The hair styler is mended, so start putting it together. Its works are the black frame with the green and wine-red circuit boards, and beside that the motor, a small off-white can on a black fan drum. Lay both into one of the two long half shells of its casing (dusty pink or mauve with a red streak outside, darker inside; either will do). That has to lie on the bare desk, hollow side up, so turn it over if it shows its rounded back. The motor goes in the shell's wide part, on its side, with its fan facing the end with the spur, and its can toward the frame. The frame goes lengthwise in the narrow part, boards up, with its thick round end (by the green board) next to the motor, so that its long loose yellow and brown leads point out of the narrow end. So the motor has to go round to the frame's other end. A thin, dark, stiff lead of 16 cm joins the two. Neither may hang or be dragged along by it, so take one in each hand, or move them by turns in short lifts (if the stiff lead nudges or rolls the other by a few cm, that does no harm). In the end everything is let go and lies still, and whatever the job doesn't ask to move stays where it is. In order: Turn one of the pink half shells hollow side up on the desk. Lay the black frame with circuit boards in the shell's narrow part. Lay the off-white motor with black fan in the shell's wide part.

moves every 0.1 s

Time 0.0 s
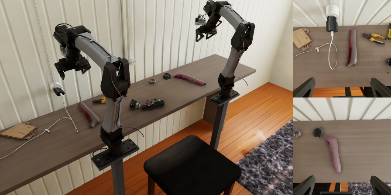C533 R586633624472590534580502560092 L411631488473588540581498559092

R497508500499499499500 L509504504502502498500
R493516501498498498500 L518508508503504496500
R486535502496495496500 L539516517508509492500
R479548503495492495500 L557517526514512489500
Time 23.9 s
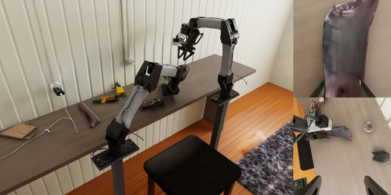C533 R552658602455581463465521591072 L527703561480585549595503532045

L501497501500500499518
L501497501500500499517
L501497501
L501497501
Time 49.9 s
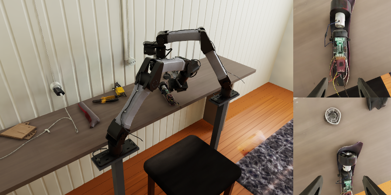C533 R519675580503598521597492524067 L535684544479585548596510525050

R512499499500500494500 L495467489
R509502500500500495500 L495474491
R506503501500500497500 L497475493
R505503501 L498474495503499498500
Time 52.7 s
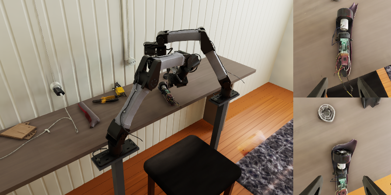C533 R521675580507598521596488525067 L534675541479584549596509527050

L499503499
hold
hold
hold
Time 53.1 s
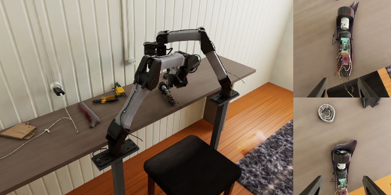C533 R521675580507598521596488525067 L534676541478585549596509527050

hold
hold
hold
hold
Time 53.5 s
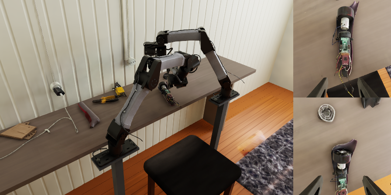C533 R521675580507598521596488525067 L534676541478585549596509527050

done
